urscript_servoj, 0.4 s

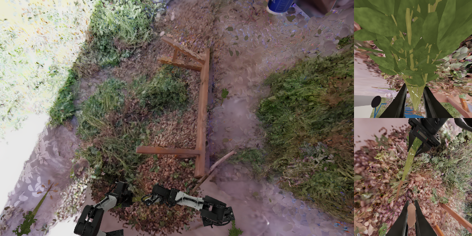R joints 60 102 61 -16 -5 -49, 203 17 192, 19 51 -84, 90 25 36, 11. L joints -26 104 37 -16 24 -109, 206 185 79, -8 -41 -91, 99 -15 -2, 31. Camera 70 -101 1520, 44 -8 -89, -18 -98 0
servoj([1.0385, 1.7775, 1.0589, -0.2833, -0.0870, -0.8563]) # right
rq_move(226) # right
servoj([-0.4475, 1.8208, 0.6419, -0.2714, 0.4143, -1.8946]) # left
rq_move(172) # left

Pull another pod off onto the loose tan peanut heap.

servoj([0.9166, 1.6847, 0.8065, 0.1369, -0.0371, -0.6031]) # right
rq_move(233) # right
servoj([-0.4475, 1.8208, 0.6384, -0.2714, 0.4143, -1.8872]) # left
rq_move(254) # left
